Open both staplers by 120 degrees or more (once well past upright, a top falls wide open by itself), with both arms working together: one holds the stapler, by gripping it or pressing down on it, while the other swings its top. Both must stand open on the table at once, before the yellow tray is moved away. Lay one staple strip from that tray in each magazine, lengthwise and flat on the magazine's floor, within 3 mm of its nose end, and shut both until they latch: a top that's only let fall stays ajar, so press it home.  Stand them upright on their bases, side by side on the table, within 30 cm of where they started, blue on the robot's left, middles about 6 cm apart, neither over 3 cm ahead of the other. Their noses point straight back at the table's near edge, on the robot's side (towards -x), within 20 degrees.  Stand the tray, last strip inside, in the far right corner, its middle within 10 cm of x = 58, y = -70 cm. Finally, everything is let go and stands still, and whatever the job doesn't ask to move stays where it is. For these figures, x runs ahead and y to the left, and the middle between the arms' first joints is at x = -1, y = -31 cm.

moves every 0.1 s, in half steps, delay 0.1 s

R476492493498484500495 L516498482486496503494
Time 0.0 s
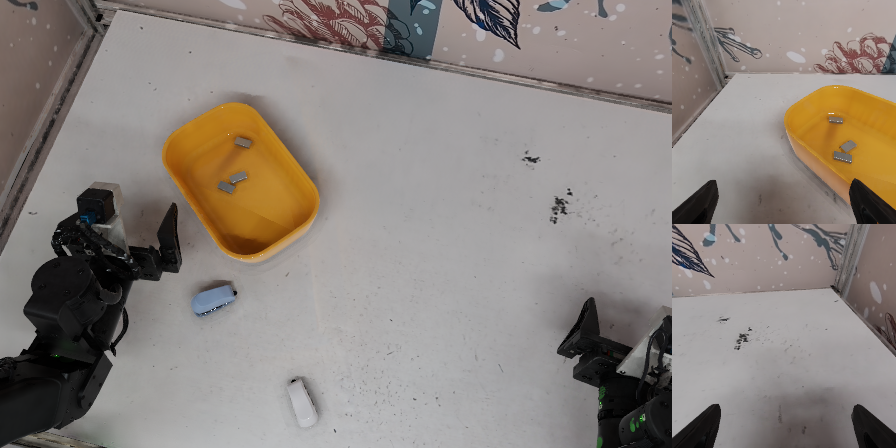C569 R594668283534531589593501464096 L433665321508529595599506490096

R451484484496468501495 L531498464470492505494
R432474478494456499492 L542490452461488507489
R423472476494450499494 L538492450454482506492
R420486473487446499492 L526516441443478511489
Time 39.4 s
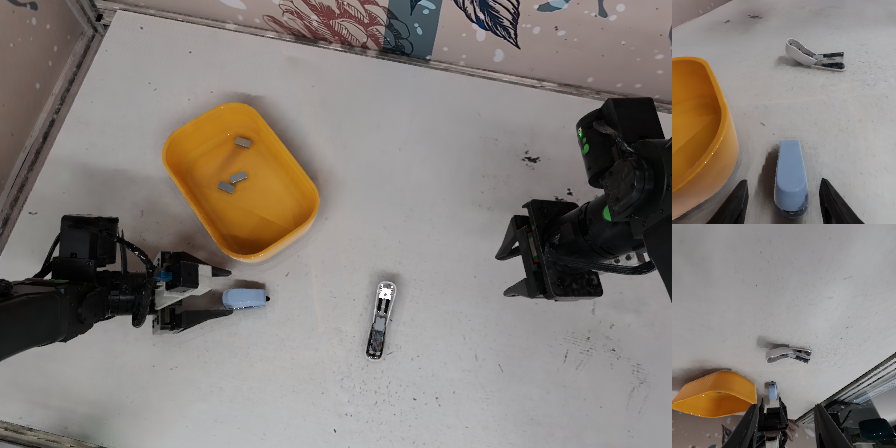C569 R550649291465594497508500400041 L464682294589544511509507401053

L510528510499498506500
L506524509500498508500
L504520507500498508500
L501520506500498508500
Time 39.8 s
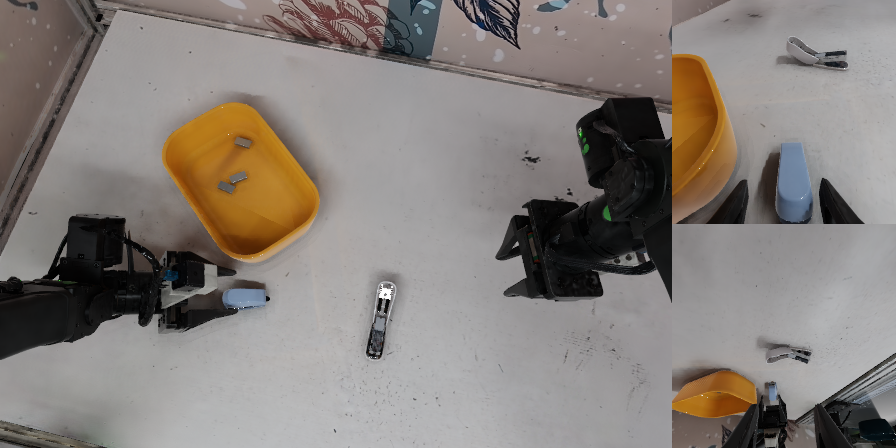C569 R550649291466594497508500400041 L465683295589544511509507401053

L501520506499498506500
L501520506499498506500
L501516504499498506500
L501510504
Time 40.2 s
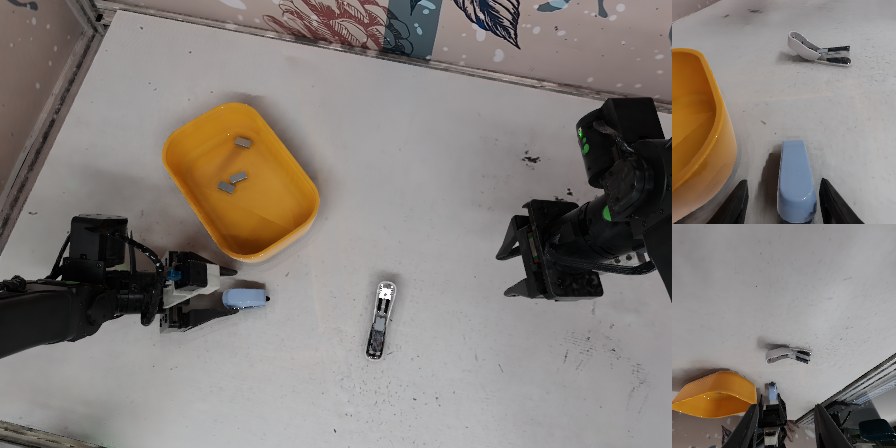C569 R551649291466594497508500400041 L465685295588546511509507401053

L500504502
hold
hold
hold
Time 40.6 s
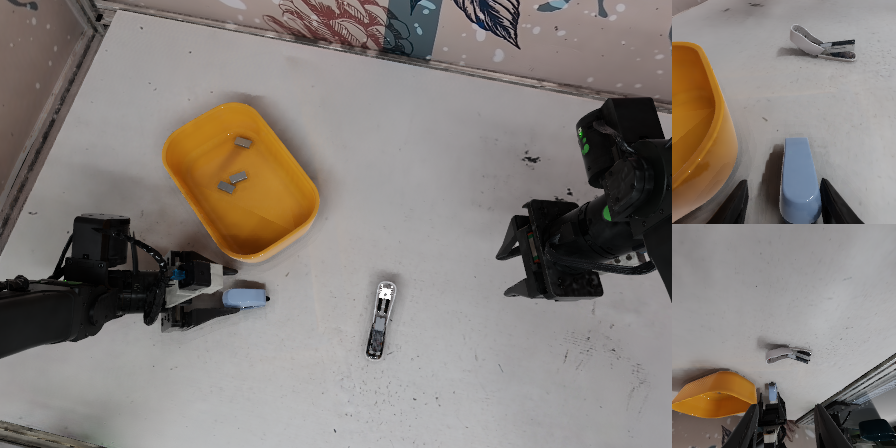C569 R551649291466594497508500400041 L465686296587547512510508401053

hold
L501506494496500501500
L500512492494500501500
L500516490493500504500
L498516490491500504500
L498516490491500504500
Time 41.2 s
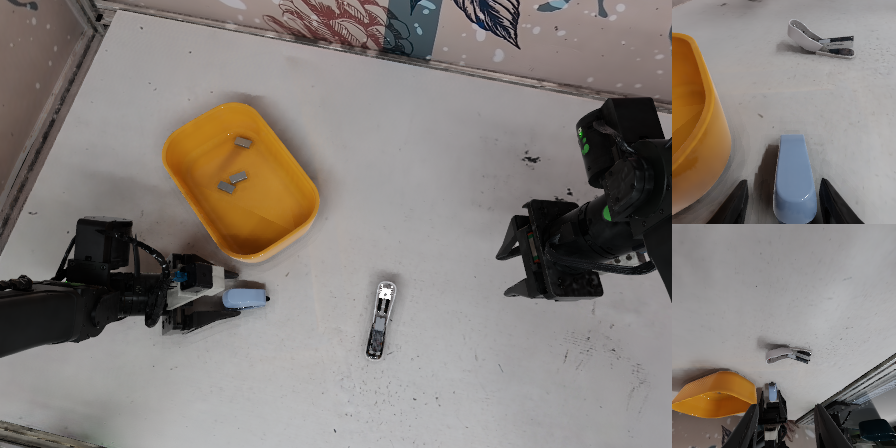C569 R551649291466594497508500400041 L465688295587548511510505401053

L499516488489500505500
L500512490491500504500
L500508492494500501500
L499504496
